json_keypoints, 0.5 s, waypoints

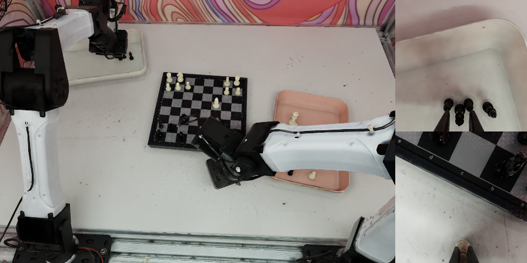R 193 -39 24, 32 14 -94, 40 -92 0, 8. L 571 287 42, 51 -1 -86, -2 -100 0, 17. Camera -126 1 708, 53 4 -85, 5 -100 -1
{"right": {"points": [154.6, -55.7, 137.0, 187.0, -26.3, 24.4, 198.0, -51.7, 24.3]}, "left": {"points": [510.6, 287.9, 145.3, 570.9, 268.2, 41.9, 571.6, 305.0, 41.8]}}

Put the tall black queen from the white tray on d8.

{"right": {"points": [184.3, -50.7, 193.5, 222.0, -16.4, 84.3, 230.9, -35.0, 83.5]}, "left": {"points": [510.6, 287.9, 145.4, 570.9, 268.6, 41.9, 571.6, 304.6, 41.8]}}
